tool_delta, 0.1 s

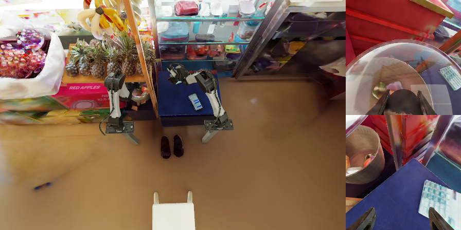R -13 1253 793, -57 66 49, 65 1 76, 70. L -312 1259 764, 22 43 87, 94 -35 -6, 40. Camera 1498, 0 94 33, 100 0 0

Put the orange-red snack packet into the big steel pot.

R500500500500500500501 L507491508518505510460
